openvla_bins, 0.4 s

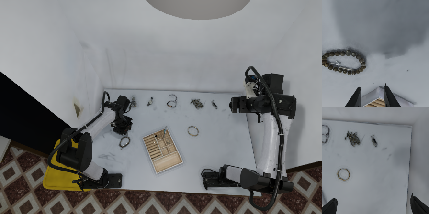R 353 -9 765, -2 0 100, 100 -3 2, 92. L -184 136 972, 16 52 84, 42 -80 43, 28. Camera 980, -1 -47 -88

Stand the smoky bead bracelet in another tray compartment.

128 128 128 128 128 128 255 121 131 131 124 137 91 76
